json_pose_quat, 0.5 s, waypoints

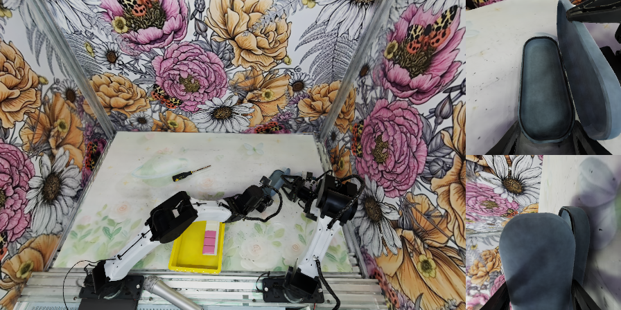R 418 -318 50, 66 74 -13, -10 -9 -99, 60. L 375 -236 13, 65 -57 -51, -65 -76 1, 56. Camera -129 -93 895, 64 0 -77, 2 -100 1
{"right": {"position": [0.418, -0.318, 0.050], "rotation": [0.618, -0.701, 0.271, -0.229], "gripper": 0.060}, "left": {"position": [0.375, -0.236, 0.013], "rotation": [0.177, 0.815, -0.300, 0.464], "gripper": 0.056}}

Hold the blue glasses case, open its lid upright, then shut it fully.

{"right": {"position": [0.428, -0.303, 0.047], "rotation": [0.412, -0.840, 0.317, -0.154], "gripper": 0.056}, "left": {"position": [0.377, -0.235, 0.013], "rotation": [0.177, 0.815, -0.299, 0.464], "gripper": 0.046}}
